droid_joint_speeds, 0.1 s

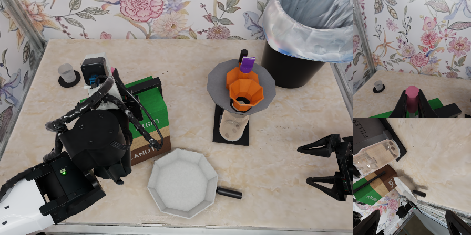R joints -35 85 52 -75 -49 4, 217 -302 121, 28 73 -62, -61 -37 -70, 92. L joints -52 68 51 14 -62 -2, 309 140 341, 98 17 -1, 17 -99 0, 16. Camera 3 -1 710, 51 3 -86, 3 -100 -2

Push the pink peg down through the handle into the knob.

[0.00, 0.00, 0.00, 0.00, 0.00, 0.00, 0.02, -0.02, 0.01, -0.08, 0.10, -0.01, 0.00, 0.90]
